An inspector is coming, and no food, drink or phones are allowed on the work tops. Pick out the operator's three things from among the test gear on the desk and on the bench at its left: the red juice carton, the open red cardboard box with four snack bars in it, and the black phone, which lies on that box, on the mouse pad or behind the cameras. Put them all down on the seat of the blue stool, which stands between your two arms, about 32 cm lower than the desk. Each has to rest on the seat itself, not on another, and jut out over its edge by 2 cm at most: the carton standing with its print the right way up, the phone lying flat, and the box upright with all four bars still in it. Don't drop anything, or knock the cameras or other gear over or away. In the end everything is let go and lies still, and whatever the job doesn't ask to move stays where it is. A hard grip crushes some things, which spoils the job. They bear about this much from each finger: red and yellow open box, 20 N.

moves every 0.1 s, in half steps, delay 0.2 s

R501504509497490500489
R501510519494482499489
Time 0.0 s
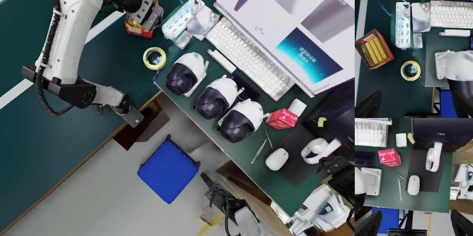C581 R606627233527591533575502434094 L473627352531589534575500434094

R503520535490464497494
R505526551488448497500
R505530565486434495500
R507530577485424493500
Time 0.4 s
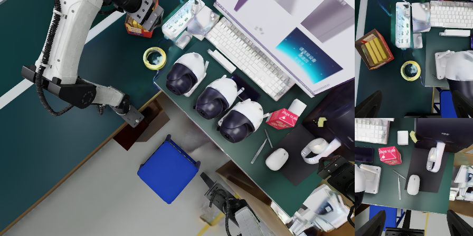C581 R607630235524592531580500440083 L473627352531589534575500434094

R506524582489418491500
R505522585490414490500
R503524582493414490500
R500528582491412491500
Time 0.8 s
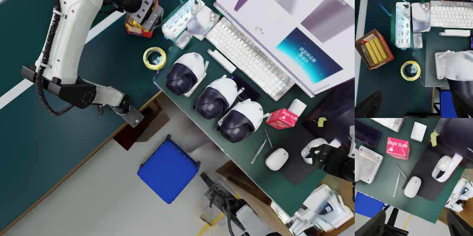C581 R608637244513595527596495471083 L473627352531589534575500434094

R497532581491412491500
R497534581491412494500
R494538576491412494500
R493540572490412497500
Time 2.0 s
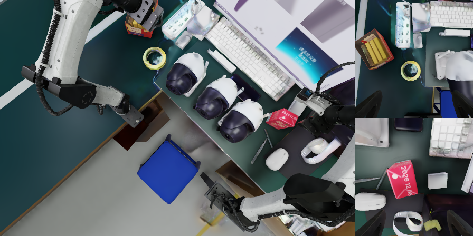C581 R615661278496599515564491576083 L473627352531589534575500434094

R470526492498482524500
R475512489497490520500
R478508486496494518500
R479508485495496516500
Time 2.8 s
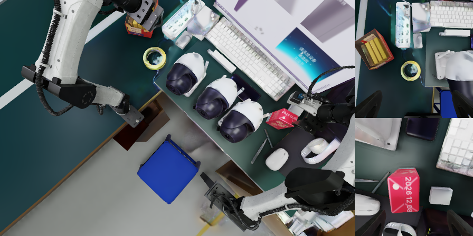C581 R613668280486598514553495585083 L473627352530589534575500434094

R489498491498500507500
R494496495
R499496498
hold
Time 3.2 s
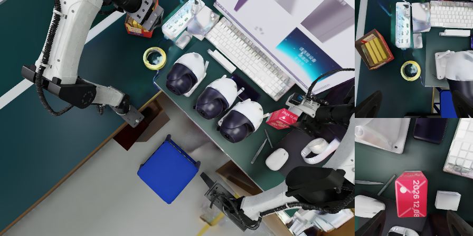C581 R611669278480597511552501585083 L473627352531589534575500434094

hold
hold
hold
hold
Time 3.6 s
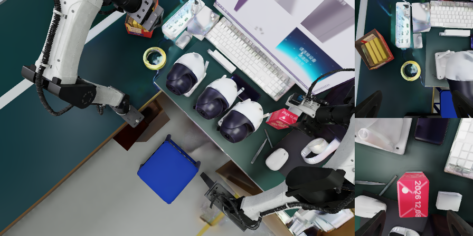C581 R610669278479597511552502585083 L473627352530589534575500434094

R499516498500498497500
R496532495
R493550498
R499550508505498494500
R504540519512498489500
R505538524515498487500
R503532525515498487500
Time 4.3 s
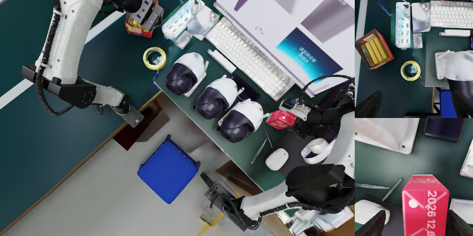C581 R608678275474597505552509585083 L473627352531589534575500434094

R504524526515498487500
R507502527515498487500
R506490525513498488500
R503486520512498489500
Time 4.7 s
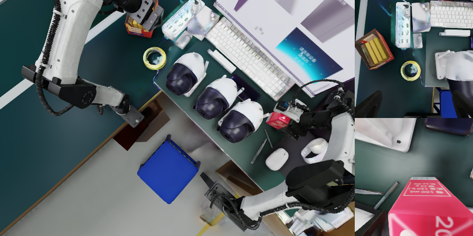C581 R608686275475597506552508585083 L473627352530589534575500434094

R500484517510498490500
R500486517510498490500
R499484516509498491500
R499484513509498491500
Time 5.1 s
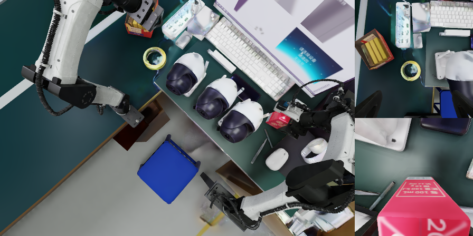C581 R609687276476597508552506585083 L473627352530589534575500434094

R501486509507500492500
R502492503
hold
R502504499
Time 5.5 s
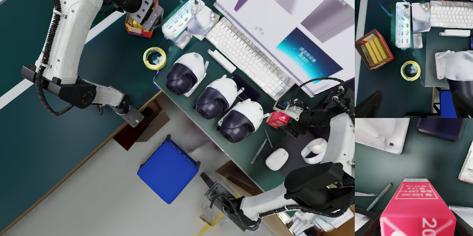C581 R608685278479597512551501586083 L473627352530589534575500434094

R500506497
R500506497
R500504497
R500504497
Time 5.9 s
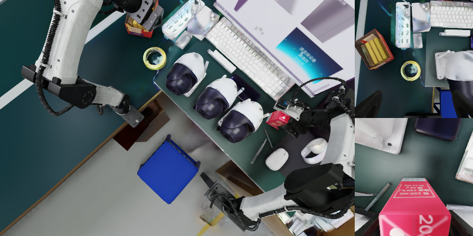C581 R609684278480597513551499586083 L473627352530589534575500434094

R500504497
hold
R500502500498500501460
R500502500498500501460
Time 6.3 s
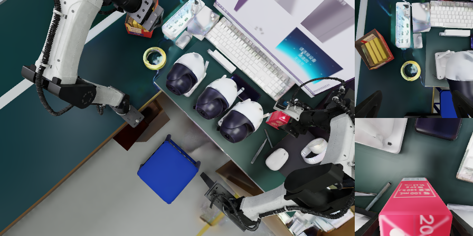C581 R609685278480597512552500586083 L473627352530589534575500434094

R500502500498500501473
R500502500498500501488
R500502500498500501489
R500502500498500501490
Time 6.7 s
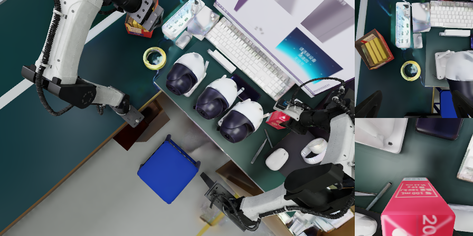C581 R609685278480597512552500586048 L473627352530589534575500434094

hold
R506482501
R511460502
R513440501
R510430493
R499452486495500506490
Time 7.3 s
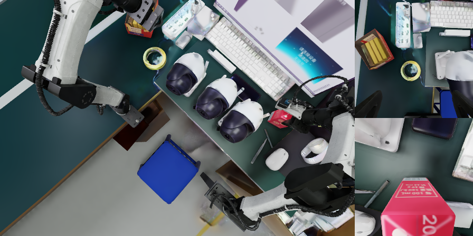C581 R611682279482598513552498586048 L473627352530589534575500434094

R490478480493498508490
R490500475491498509490
R490504480493498508490
R494504485496498508490
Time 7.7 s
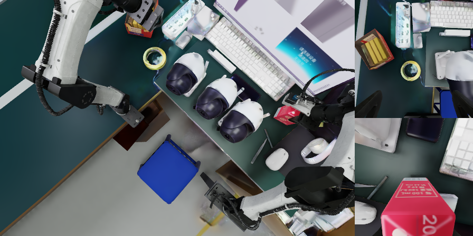C581 R612674281484598514552496586048 L473627352530589534575500434094

R495504486496498508490
R496504488498498507490
R499502491
hold
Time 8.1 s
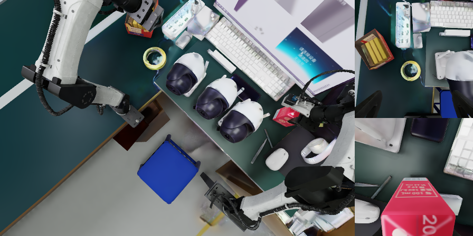C581 R611674279482598511551499586048 L473627352530589534575500434094

R496496501
R494496502
R495496504
R497498502
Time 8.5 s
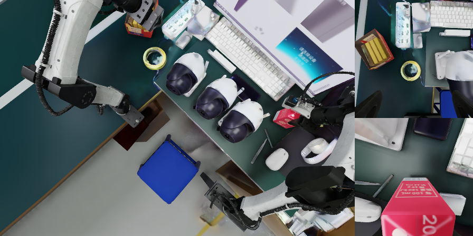C581 R611675278481598511551501586048 L473627352530589534575500434094

hold
hold
hold
hold
